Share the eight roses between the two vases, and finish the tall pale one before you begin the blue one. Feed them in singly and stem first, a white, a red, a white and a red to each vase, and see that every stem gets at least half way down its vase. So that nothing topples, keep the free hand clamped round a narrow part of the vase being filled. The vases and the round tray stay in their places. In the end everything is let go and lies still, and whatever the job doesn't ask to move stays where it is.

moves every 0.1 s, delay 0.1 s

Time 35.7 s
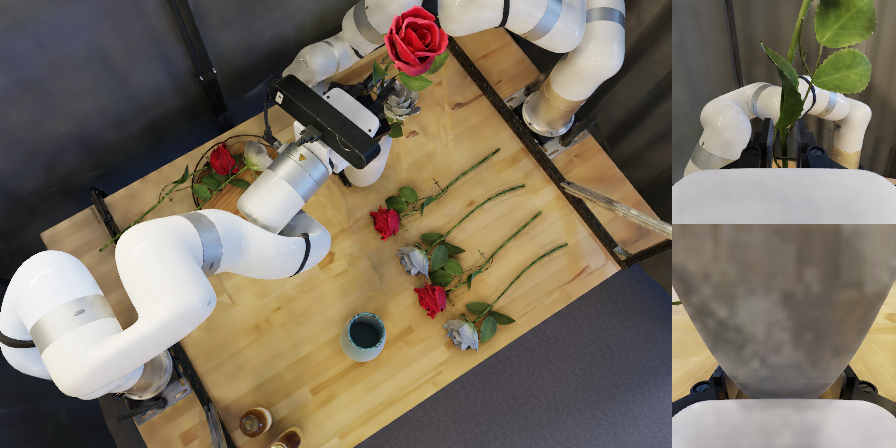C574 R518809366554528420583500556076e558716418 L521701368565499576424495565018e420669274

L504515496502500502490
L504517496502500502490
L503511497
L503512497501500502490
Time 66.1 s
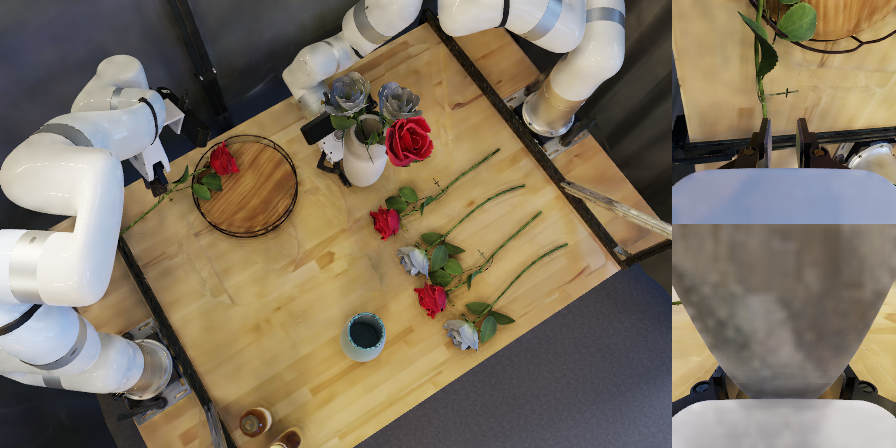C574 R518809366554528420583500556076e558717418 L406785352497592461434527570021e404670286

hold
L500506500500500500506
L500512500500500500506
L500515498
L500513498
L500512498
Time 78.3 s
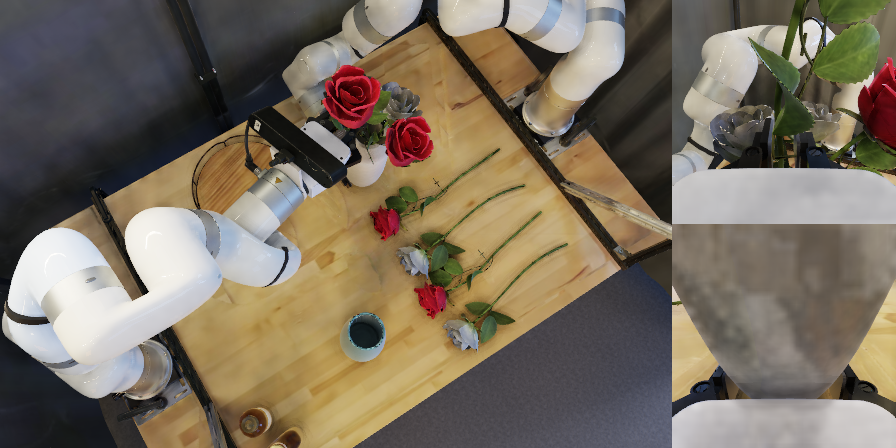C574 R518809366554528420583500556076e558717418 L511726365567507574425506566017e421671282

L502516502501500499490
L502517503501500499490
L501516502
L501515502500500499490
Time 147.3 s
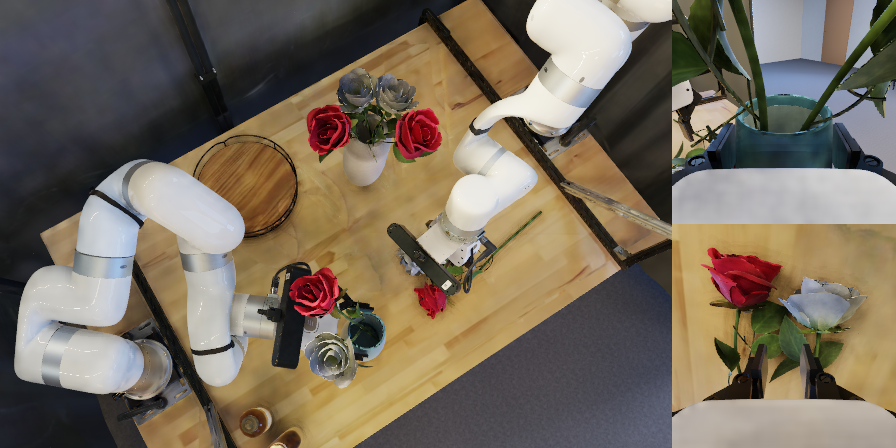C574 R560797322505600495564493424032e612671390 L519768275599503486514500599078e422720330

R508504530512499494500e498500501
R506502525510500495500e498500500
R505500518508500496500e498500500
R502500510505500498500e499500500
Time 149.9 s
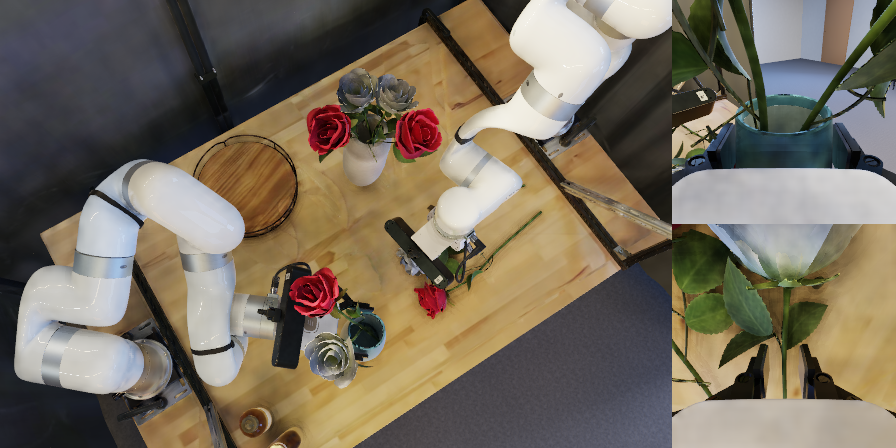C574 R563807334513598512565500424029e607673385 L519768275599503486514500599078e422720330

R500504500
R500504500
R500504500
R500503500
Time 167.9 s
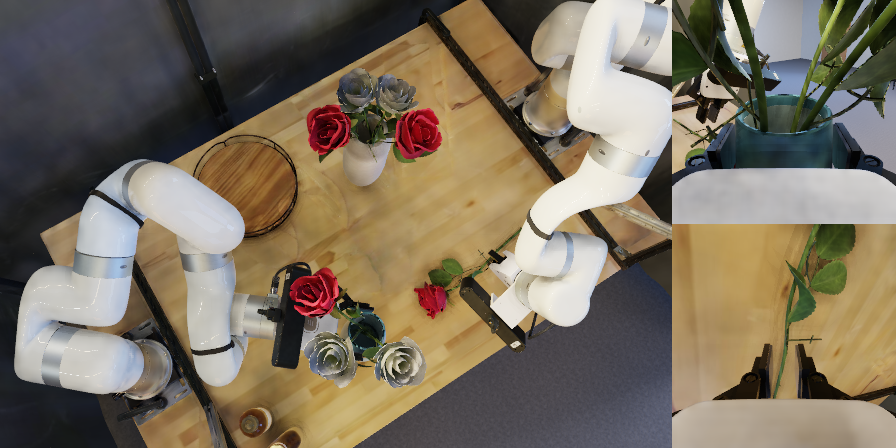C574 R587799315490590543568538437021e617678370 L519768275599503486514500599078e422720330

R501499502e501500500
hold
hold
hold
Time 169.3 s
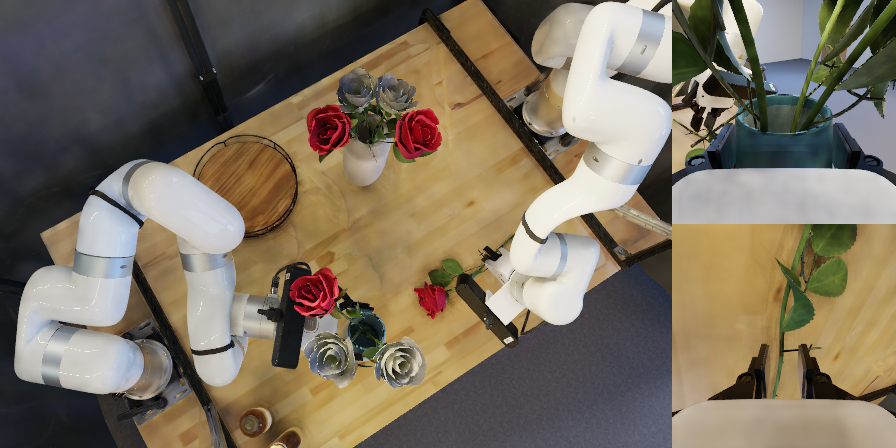C574 R586805318489589544567539437027e617679368 L519768275599503486514500599078e422720330

R498505502
R499505502
R499504502
R499504502
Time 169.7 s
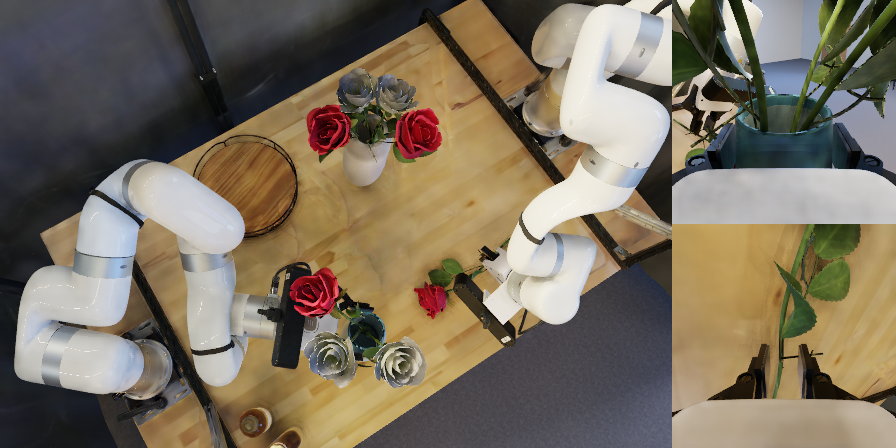C574 R585807318489589544567539437027e616680367 L519768275599503486514500599078e422720330

R498504501
R498503501
R499503501
R499503501
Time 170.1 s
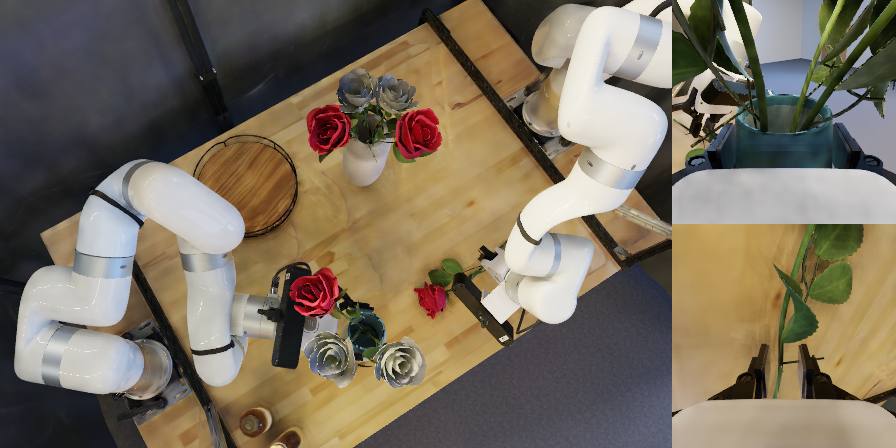C574 R585808318489589544567539437027e616680367 L519768275599503486514500599078e422720330

R499503502
R499503502
R499503501
R499504501
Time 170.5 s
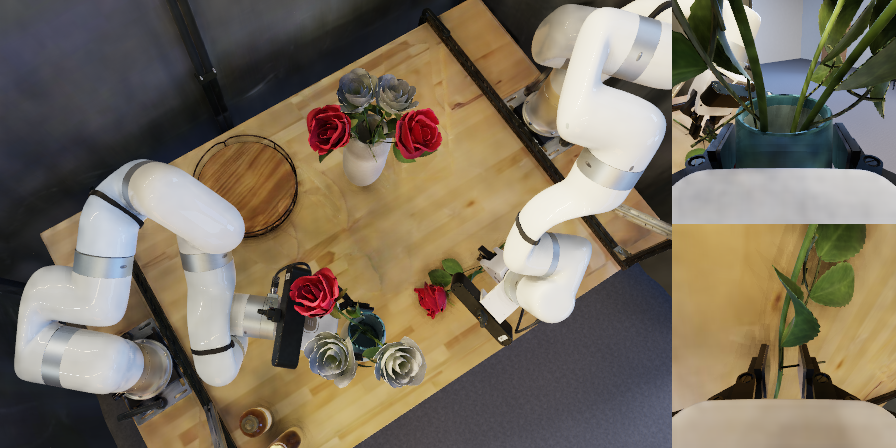C574 R584809319489589544567539437027e616680367 L519768275599503486514500599078e422720330

R499503501
R499503502
R499502501
hold
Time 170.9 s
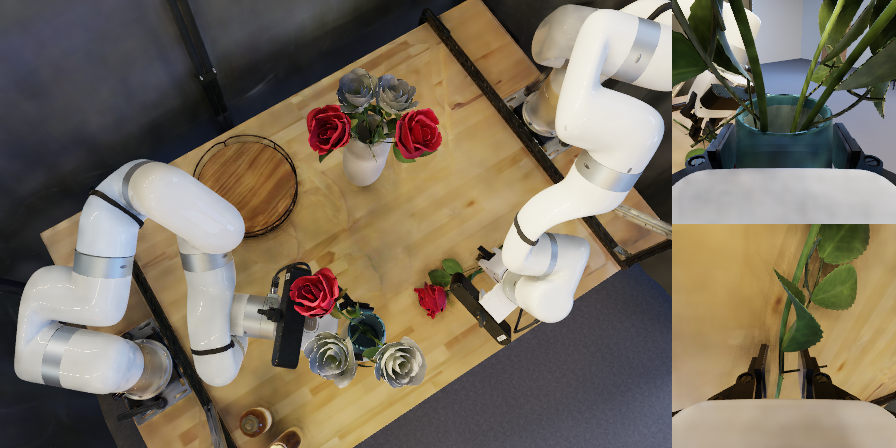C574 R584810319489589544567539437027e616681366 L519768275599503486514500599078e422720330

hold
hold
hold
R499500500500500500473
R500500500500500500473
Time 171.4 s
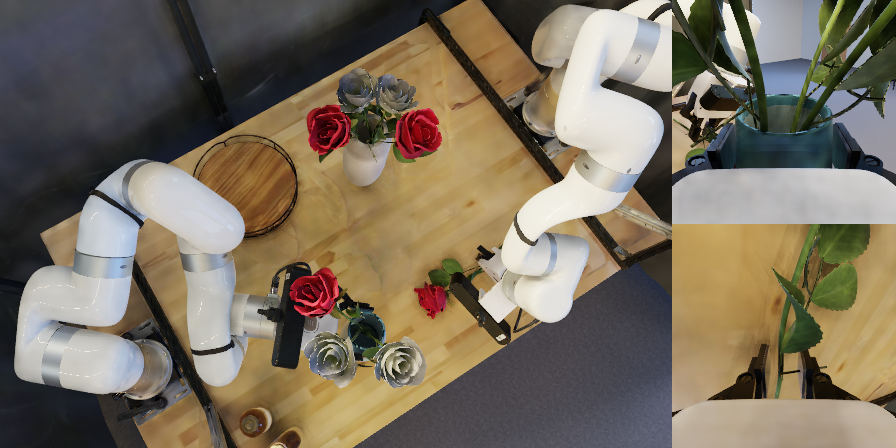C574 R584810319489589544567539437019e615681366 L519768275599503486514500599078e422720330

R500500500500500500482
R500500500500500500483
R500500500500500500483
R500500500500500500483
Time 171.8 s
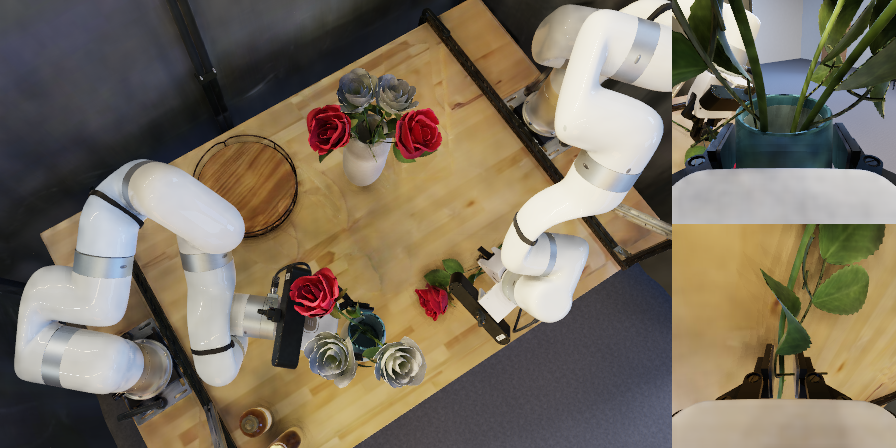C574 R584810319489589544567539437018e616681367 L519768275599503486514500599078e422720330

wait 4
R500494500
R500488500
R500485499
R500485499
R500490499
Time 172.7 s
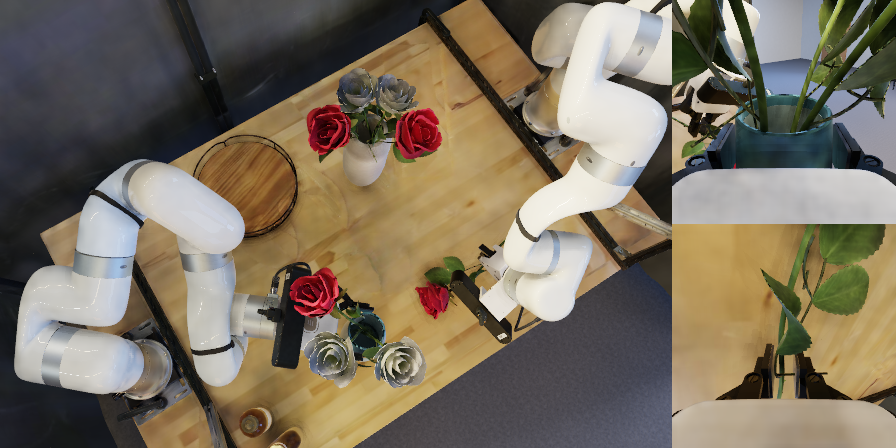C574 R584805320489589544567539437018e616679369 L519768275599503486514500599078e422720330

R500489498
R501487499
R501485498
R501485499
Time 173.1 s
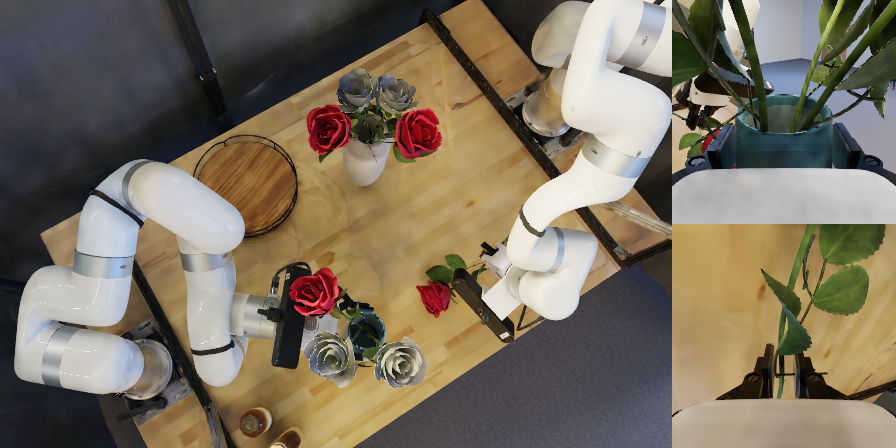C574 R584801320489589544567539437018e617678371 L519768275599503486514500599078e422720330

R500489499
R500495498
hold
hold
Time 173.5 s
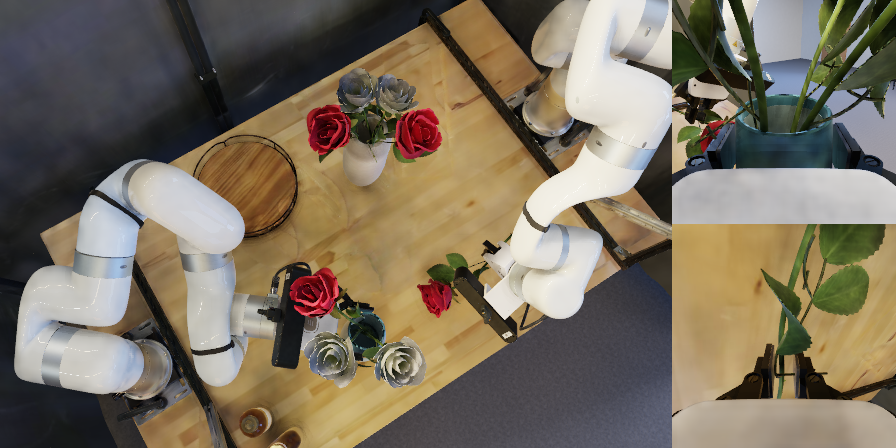C574 R584798319489589544567539437018e617676374 L519768275599503486514500599078e422720330

hold
R497497495497501500490e500499503
R488488482489502502490e499494511
R474474466479504505490e499489523
R462456456471506507490e501485533
R455439452466507508490e504484540
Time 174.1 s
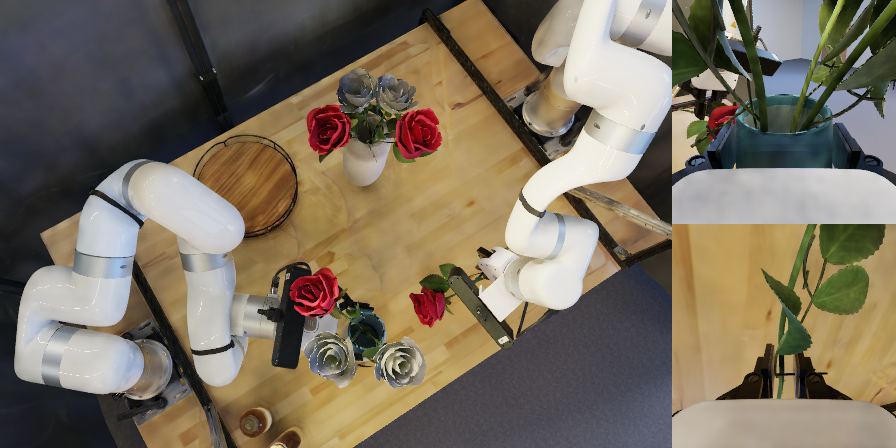C574 R575788306485597518562524425018e617673381 L519768275599503486514500599078e422720330

R450425456464507510490e506485543
R451418466465507511490e509488542
R459419477469506510490e511491538
R469432487476504509490e511494529
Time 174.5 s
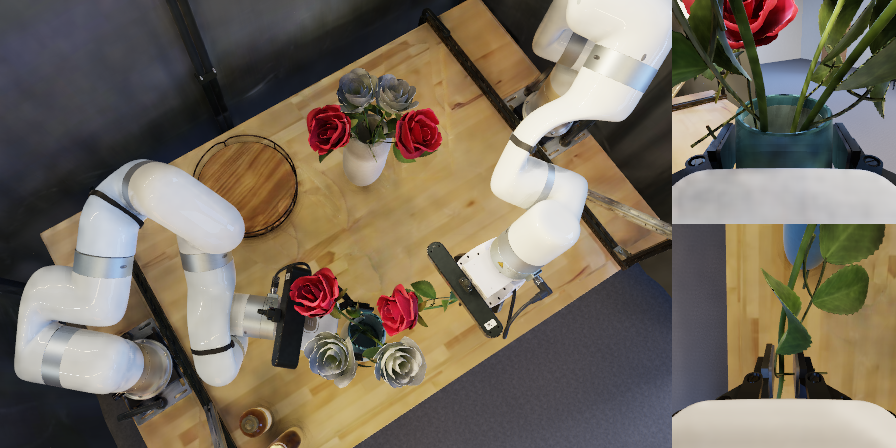C574 R555756290471591471553491416018e620668395 L519768275599503486514500599078e422720330

R481456495486503506490e507497518
R493484500495502502490e503499507
R499497500
hold
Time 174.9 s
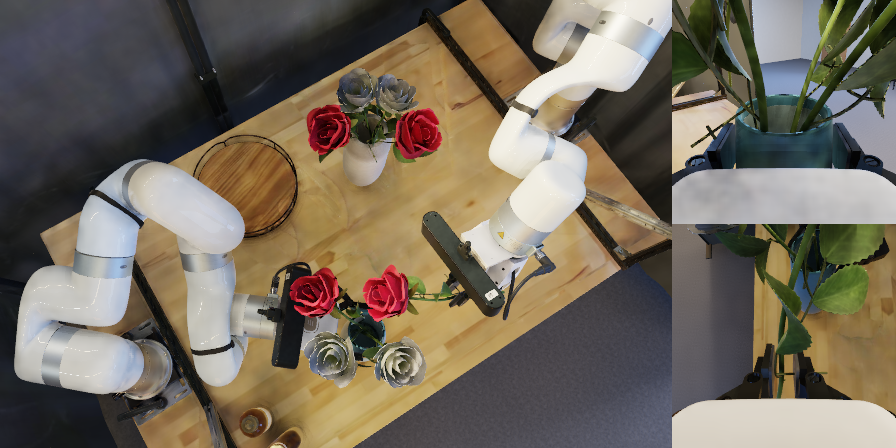C574 R550746288465585461551483416018e622667401 L519768275599503486514500599078e422720330

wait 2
R499499499500499500490e500500500
R498497493498497501490e499500498
R497493486494494503490e498500497
R495490482492492505490e497501496
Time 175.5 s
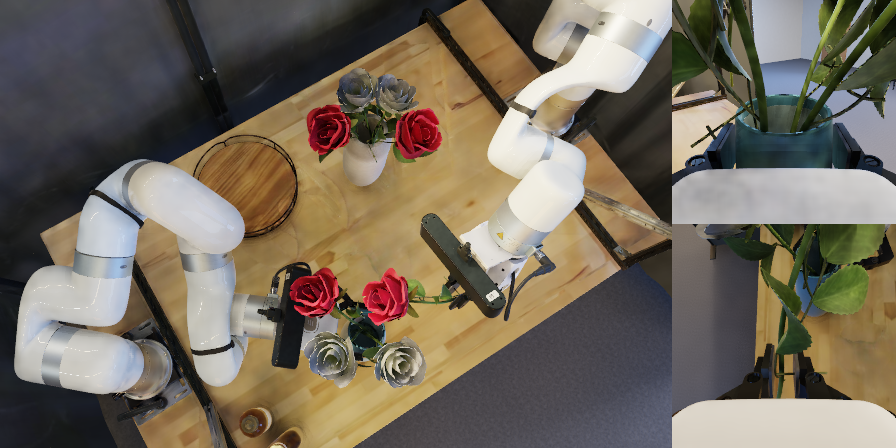C574 R550743285466583456556480420018e621667401 L519768275599503486514500599078e422720330

R492486480491491507490e497501495
R488482479489490509490e496501493
R485479480488491512490e495501492
R481476483488493514490e495502491
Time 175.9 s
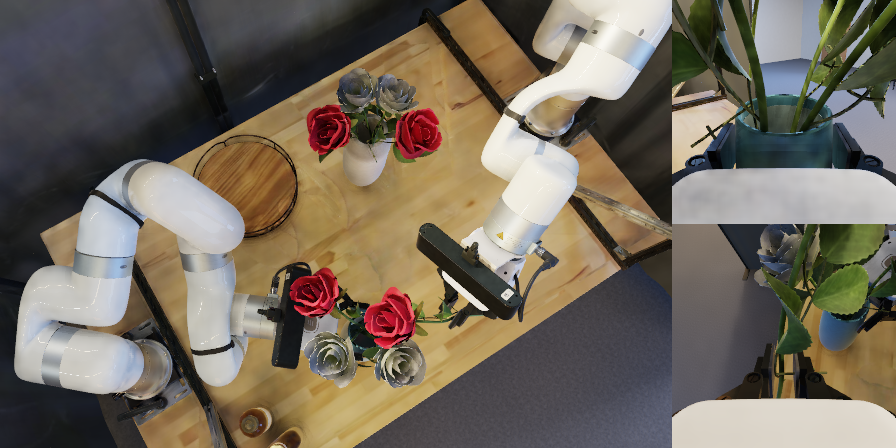C574 R545735275462568437571478433018e620668398 L519768275599503486514500599078e422720330

R478473488488494517490e495502491
R474471494489496519490e495502491
R472472501490498520490e495502491
R472472507491501520490e496502491
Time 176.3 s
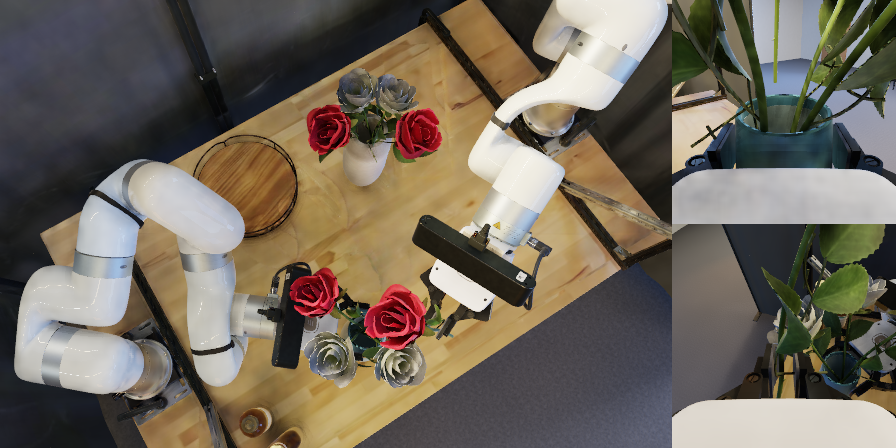C574 R535721272451543424581489442018e618668395 L519768275599503486514500599078e422720330

R473475512494503519490e496502492
R475477515495505518490e495502493
R480480516496505517490e495502494
R488485512498504514490e496502495
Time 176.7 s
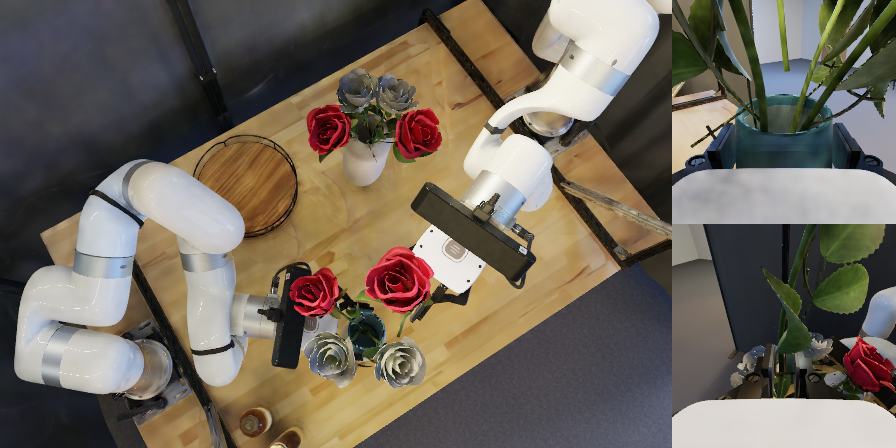C574 R524709278438521425578507437018e616669392 L519768275599503486514500599078e422720330

R491490510499504509490e498501496
R495494506499502505490e499501498
R498498502e499500499
R498501501
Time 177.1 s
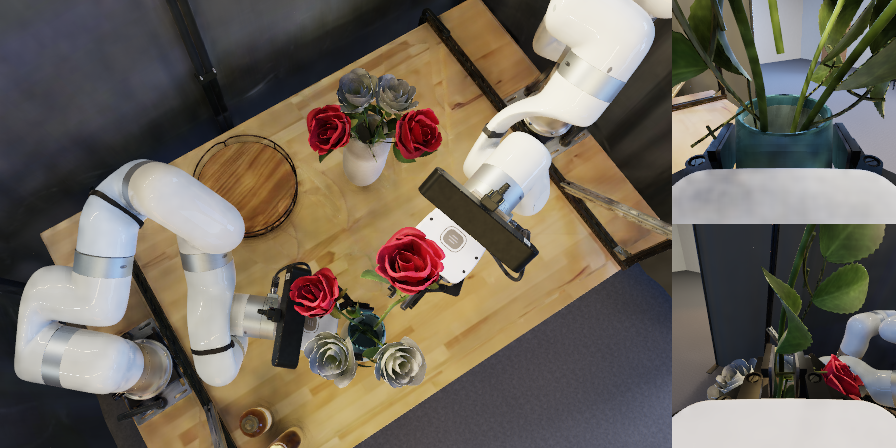C574 R522706281433514427575513435018e616670391 L519768275599503486514500599078e422720330

hold
hold
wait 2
R501505500
R501511501500500502490
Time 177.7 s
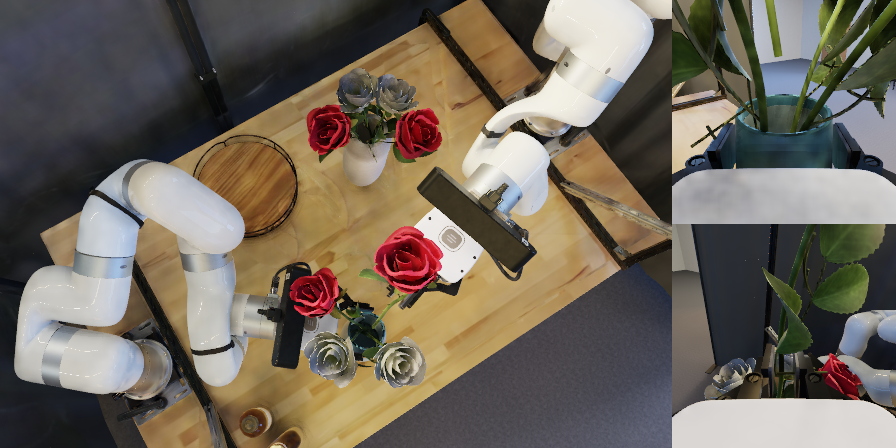C574 R522707281433513427575513435018e615670390 L519768275599503486514500599078e422720330

R501517500
R501519500500501502490
R501516500
R502517500500500501490
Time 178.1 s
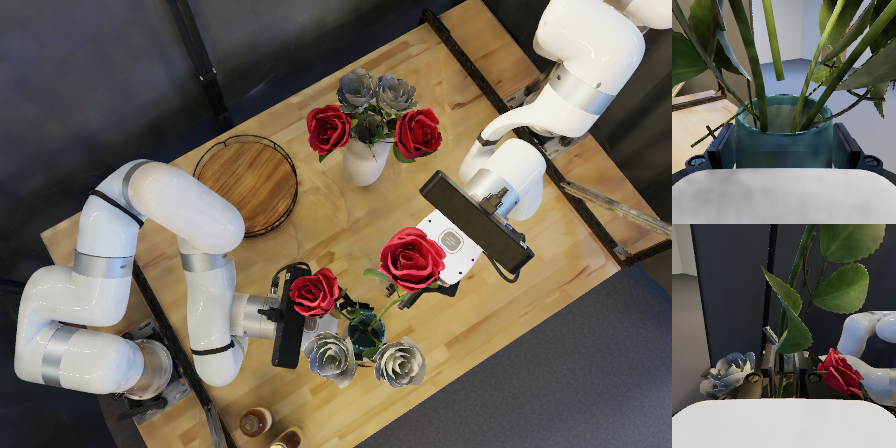C574 R522713281432511427574515434018e613671386 L519768275599503486514500599078e422720330

R502515501499500502490
R502517501
R502518500500500502490
R502516500499500503490
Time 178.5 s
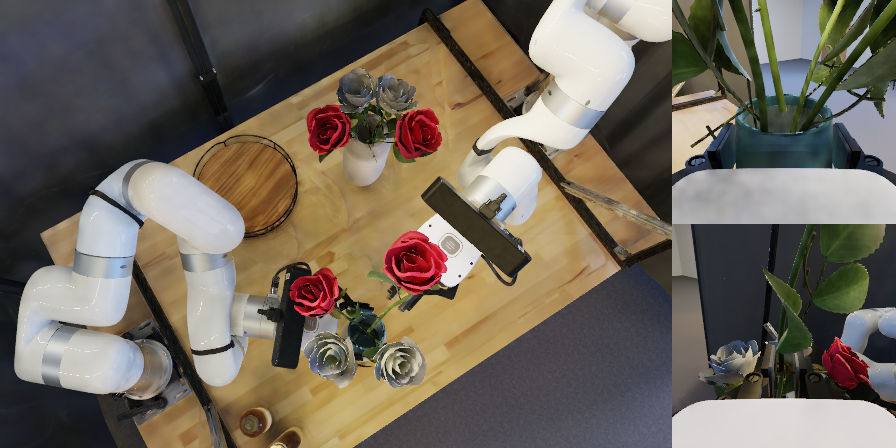C574 R523718281432506427573516433018e611673382 L519768275599503486514500599078e422720330

R502519501
R502518501499500501490
R502516501499500502490
R501518499499500502490
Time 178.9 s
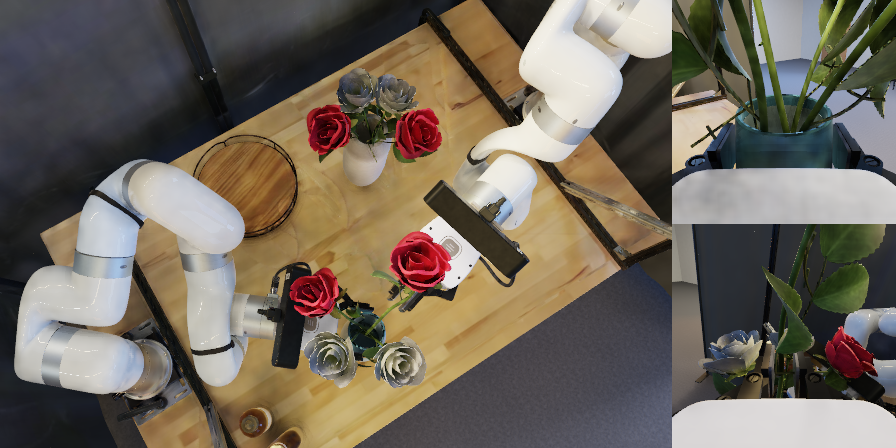C574 R524724282432503427572517433018e608676377 L519768275599503486514500599078e422720330

R500517499
R500518499500501501490
R500516499499501502490
R501517498
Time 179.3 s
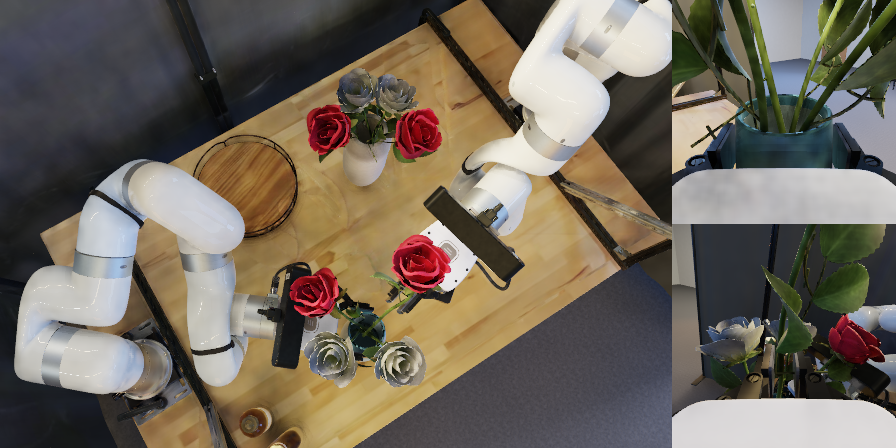C574 R524730282431500428571517432018e606680372 L519768275599503486514500599078e422720330

R500517499499500501490
R500516499499500502490
R500518499499500502490
R499516498
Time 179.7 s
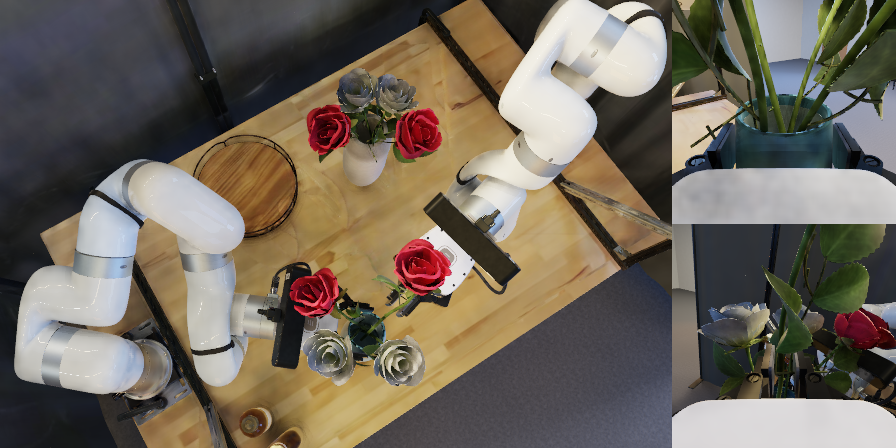C574 R524736281431496428571518432018e603685366 L519768275599503486514500599078e422720330

R498517498
R498515498500500501490
R498516498
R498516497499500501490
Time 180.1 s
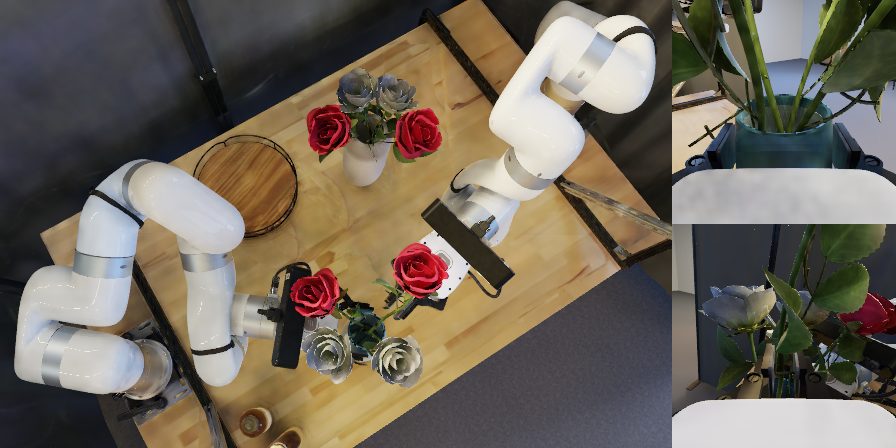C574 R523741281431495428571518431018e600689363 L519768275599503486514500599078e422720330

R498514497
R498514498
R499511499
R499510499500500501490
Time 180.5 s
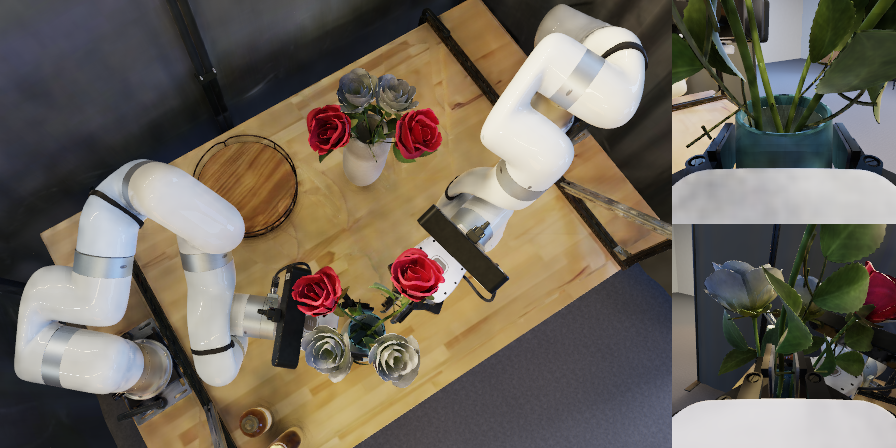C574 R523746280431494428570518431018e598693359 L519768275599503486514500599078e422720330

R499508498
R499508498
R499507499
R499507499
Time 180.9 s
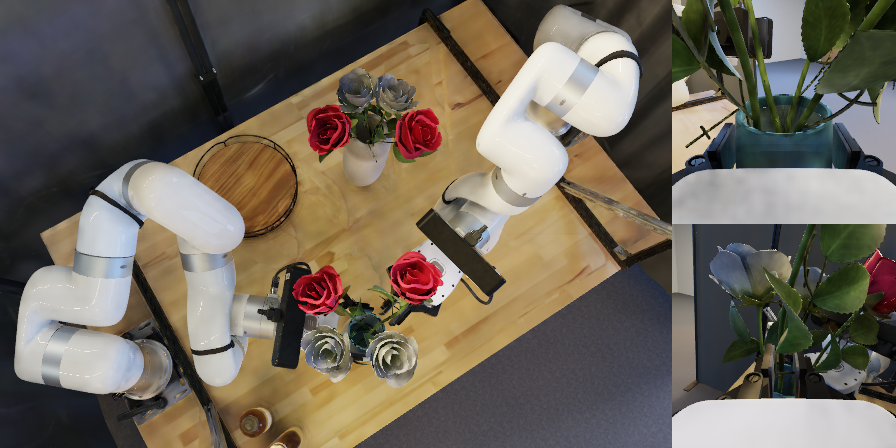C574 R522749279431493428570519431018e597696357 L519768275599503486514500599078e422720330

R499506499
R499505499
R499505499
R499505500
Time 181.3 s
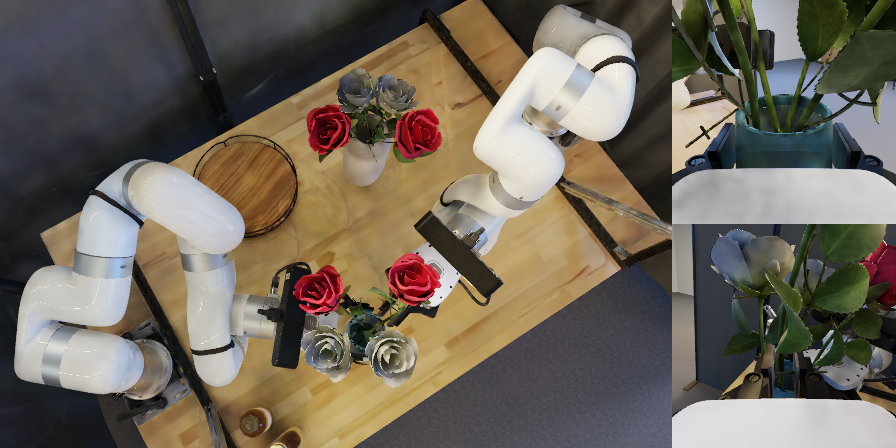C574 R522752279431493428570519431018e596698356 L519768275599503486514500599078e422720330

R499504500
R500504499
R500503499
R499504499
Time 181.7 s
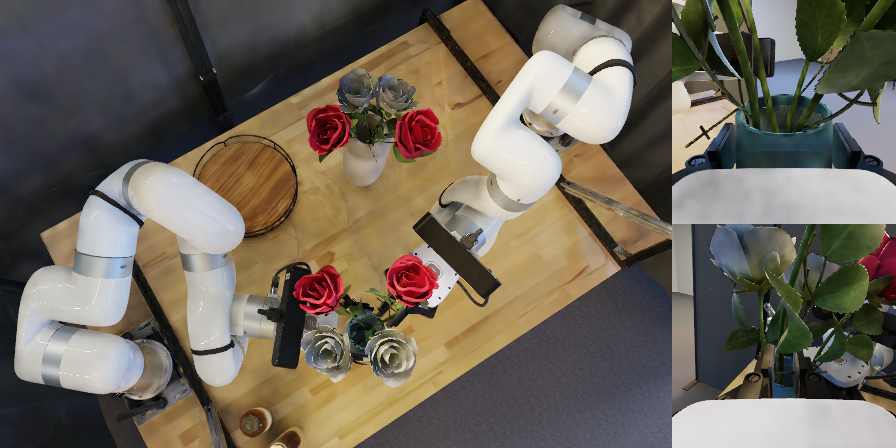C574 R521753279431493428570519431018e596699355 L519768275599503486514500599078e422720330

R499504499e503505495
R500504499e503505494
R500503500
R499504500
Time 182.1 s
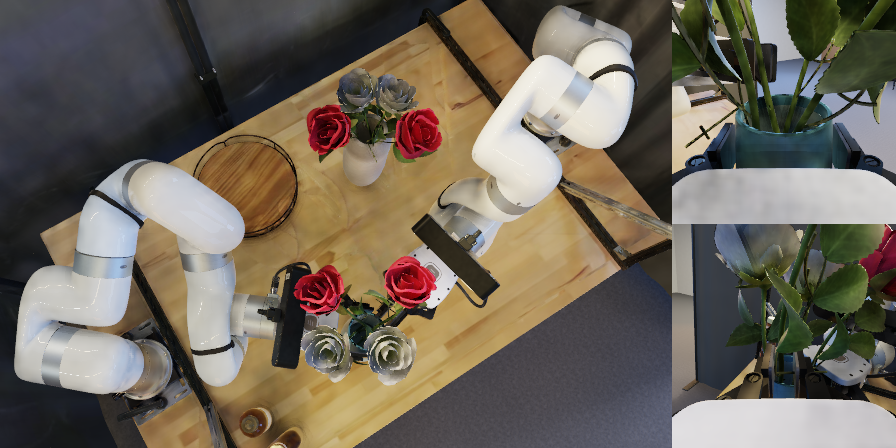C574 R521754279431493428570518431018e596701354 L519768275599503486514500599078e422720330

R499505500500500500490
R500505499
R500505499
R500504500
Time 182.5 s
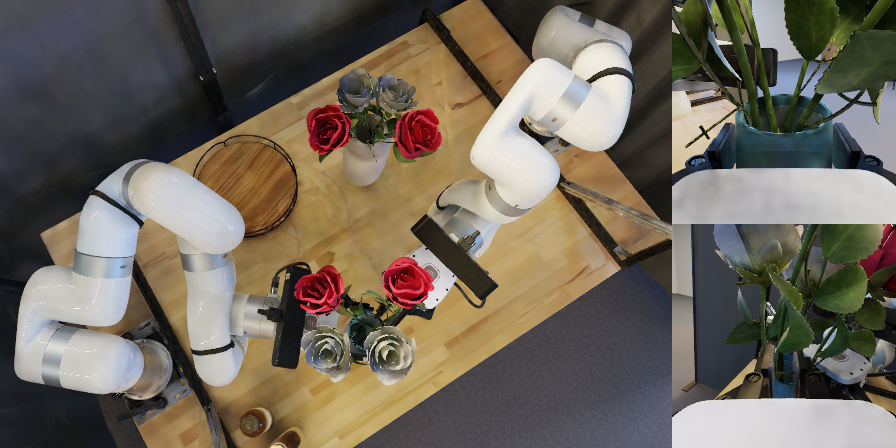C574 R521755279431492428570518431017e596702354 L519768275599503486514500599078e422720330

R501503500
R501503500
R501502500
R501502500
R501502500
R501502500
R501502500
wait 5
R501502500500500500516
R501502500500500500516
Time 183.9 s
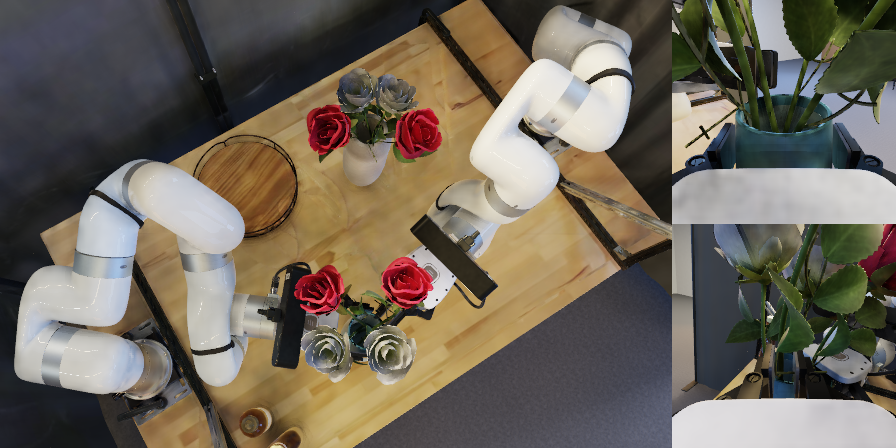C574 R520755279431492428570518431018e596702353 L519768275599503486514500599078e422720330

R501502499500500500514
R499498500499500500505
R499498500
hold
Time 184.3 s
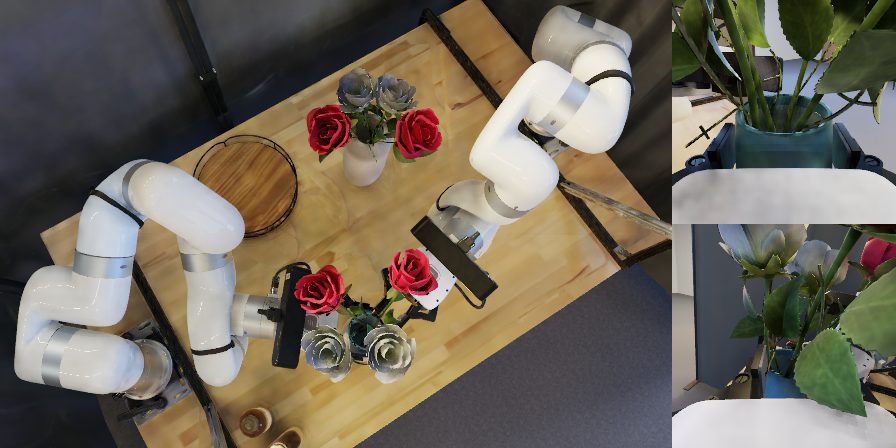C574 R521756278431492428570518431032e596702353 L519768275599503486514500599078e422720330

hold
hold
hold
hold
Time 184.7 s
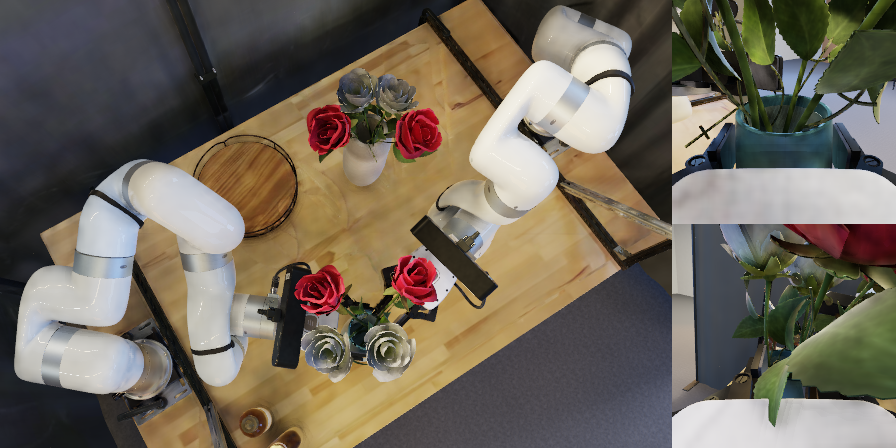C574 R521756278431492428570518431032e596701354 L519768275599503486514500599078e422720330

hold
R502499502e502497501
R509496509502500499500e505489505
R519493519503501498500e510478511
R527490528503501497500e514471516
R535491533503500496500e517468520
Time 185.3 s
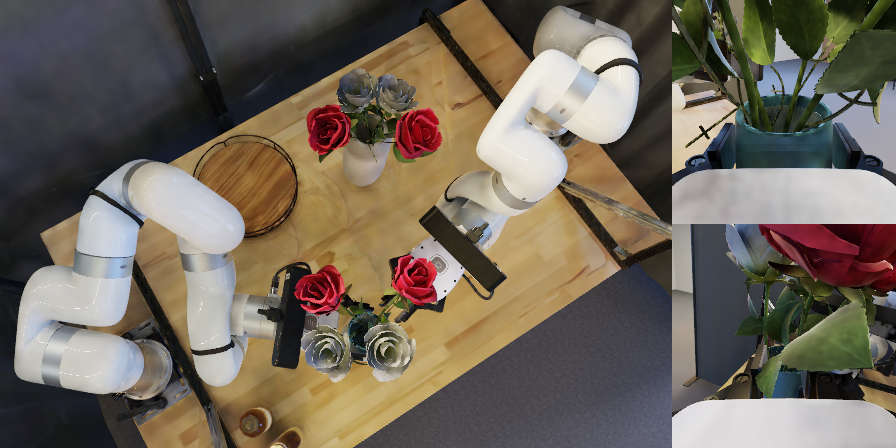C574 R527753285430496428570518431032e600695358 L519768275599503486514500599078e422720330

R538491538504500496500e519467524
R538493539505500496500e519468527
R535494537504499496500e517473526
R529495531503499497500e514480522
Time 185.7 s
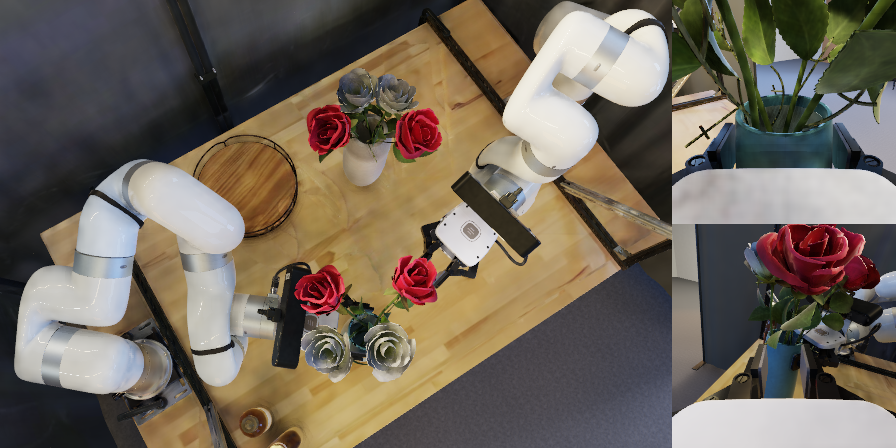C574 R542750300431504428571518432032e606684366 L519768275599503486514500599078e422720330

R518497520e509488514
R507499508e504495506
R502500501
hold
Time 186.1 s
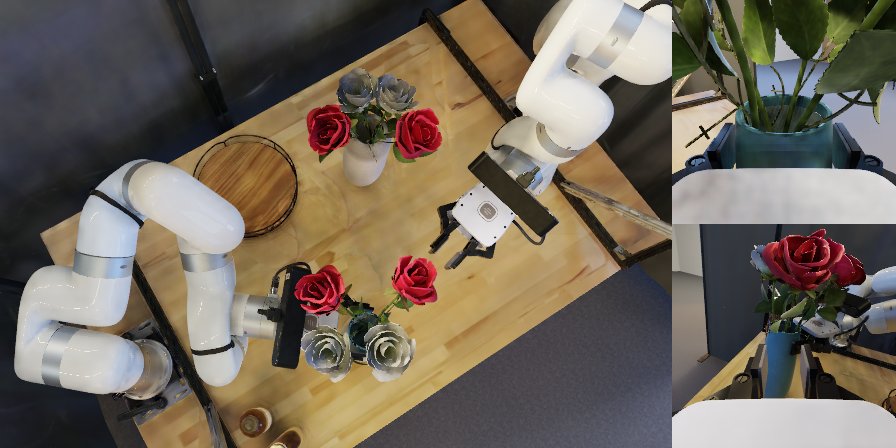C574 R547750305431506428572519433032e608680370 L519768275599503486514500599078e422720330

hold
hold
L500500500500500500514
L500500500500500500512
L500500500500500500509
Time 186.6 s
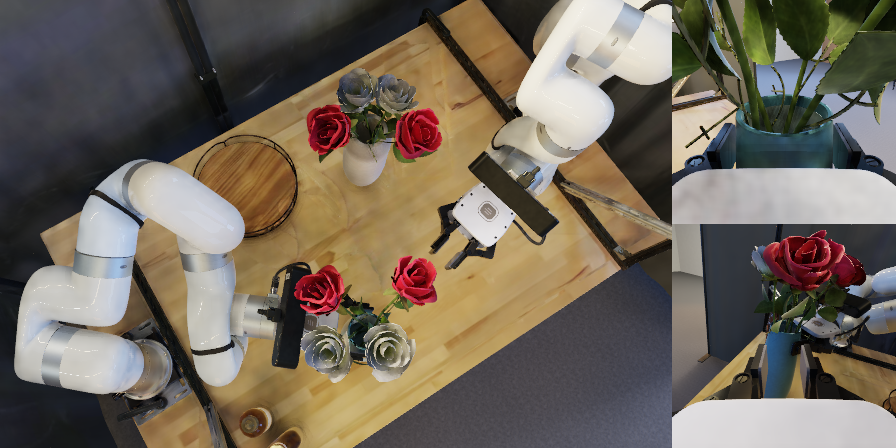C574 R547750305431506428572519433032e609680370 L519768275599503486514500599085e422720330

hold
hold
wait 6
L494500501
L488500502
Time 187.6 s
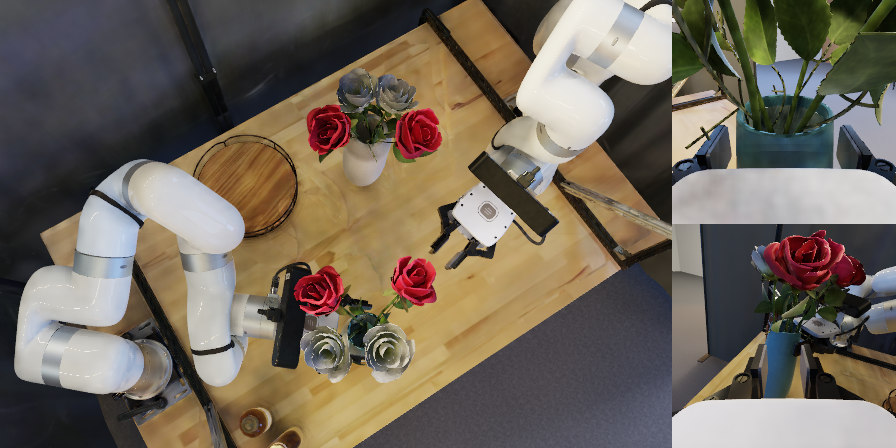C574 R547750305431506428572519433032e609680370 L518768275599503486514500599088e422720330

L486501503
L491501501
L492501501
L491500501
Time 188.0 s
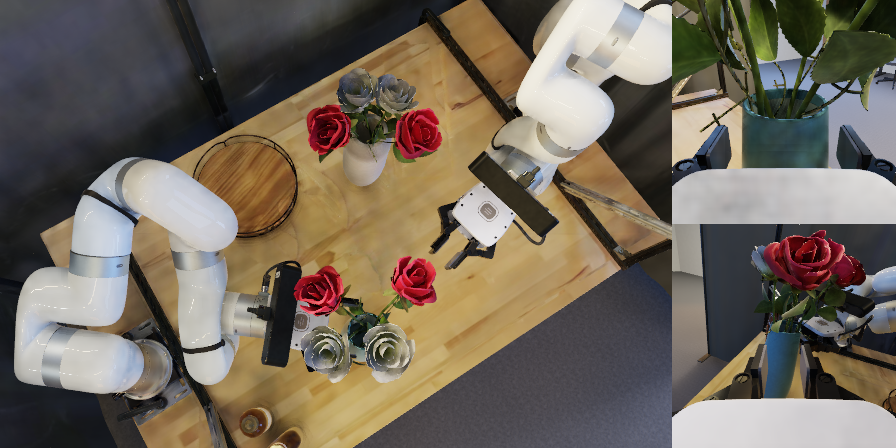C574 R547750305431506428572519433032e609680370 L514768275599503486514500599088e418720331

L490501502e486503504
L490501501e485504505
L491500501
L492501501
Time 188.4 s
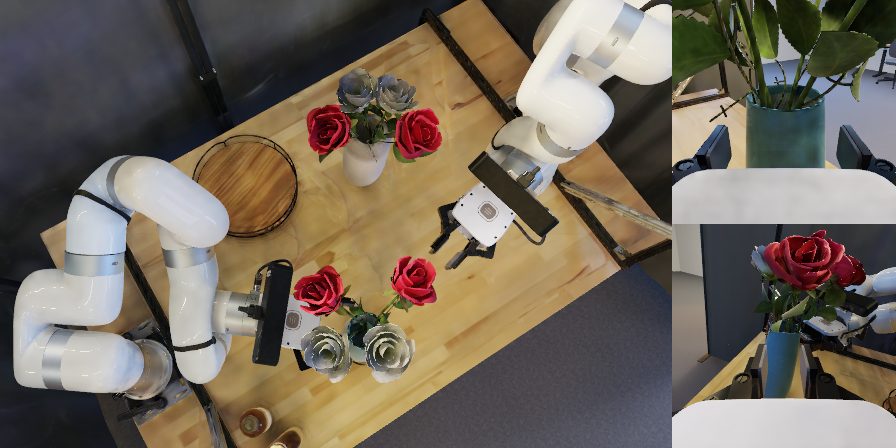C574 R547750305431506428572519433032e609680370 L510768276599503486514500599088e415721332

L493501501
L494501501
L495500501
L496500501e491503502
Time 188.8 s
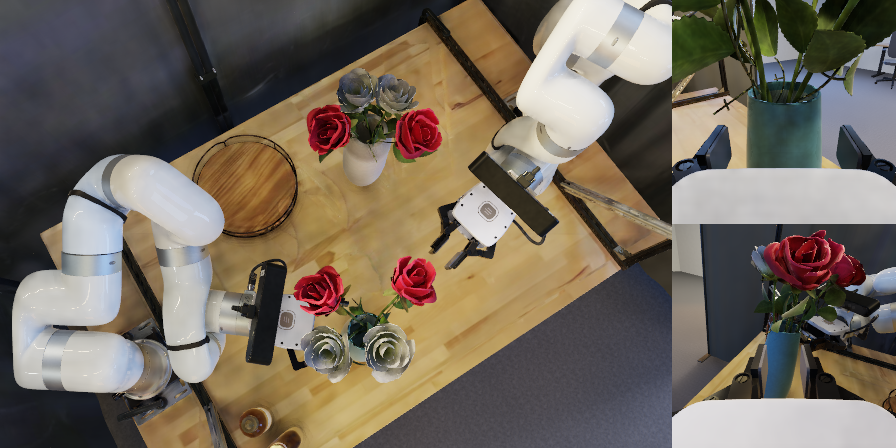C574 R547750305431506428572519433032e609680370 L508768277599503486514500599088e412721332

L496500501e490503502
L496500500
L496500500
L496500500
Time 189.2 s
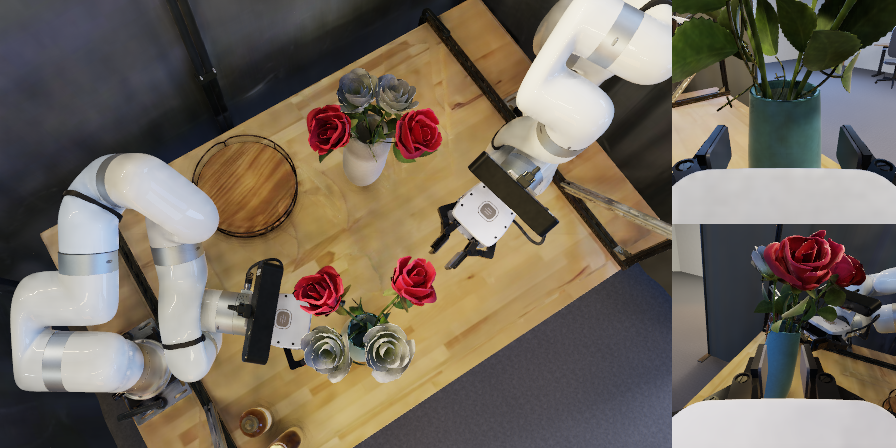C574 R547750305431506428572519433032e609680370 L506768277599503486514500599088e410721333

L497500500
L497500501
L497501501
L497501501
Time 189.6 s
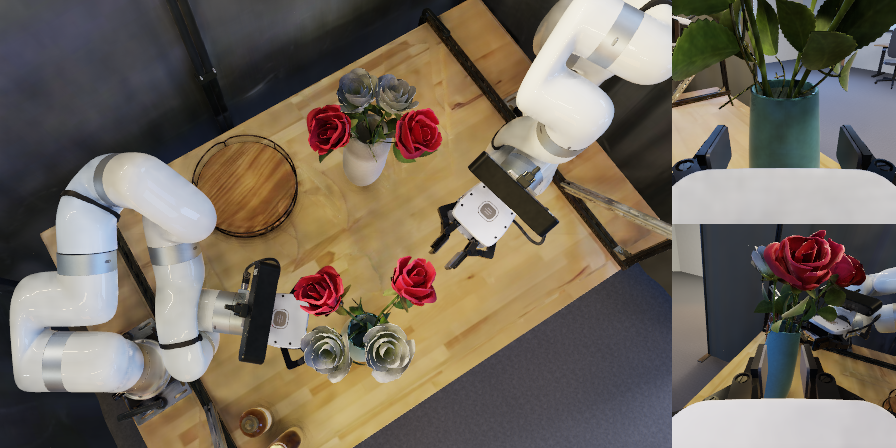C574 R547750305431506428572519433032e609680370 L505768277599503486514500599088e409721333

L497500500
L497500501
L497500501e492502501
L497501501e492502501
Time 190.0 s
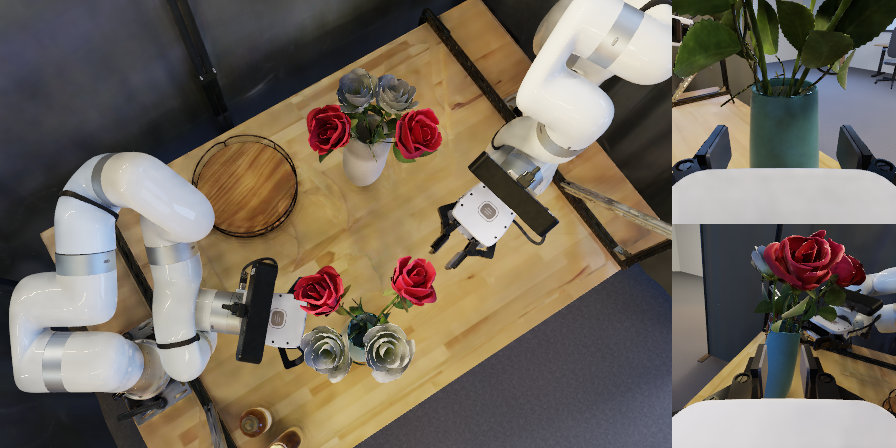C574 R547750305431506428572519433032e609680370 L504768277599503486514500599088e408721333

L497500500
L497500500
hold
hold
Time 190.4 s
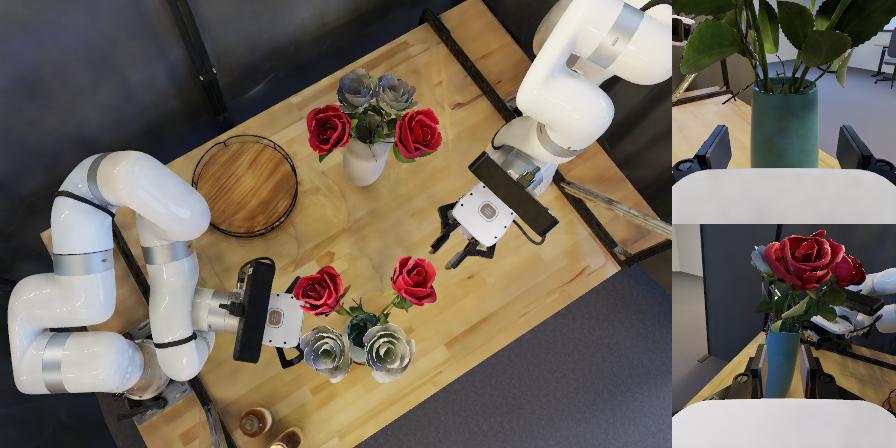C574 R547750305431506428572519433032e609680370 L503768277599503487513500599088e406721333

hold
hold
hold
hold
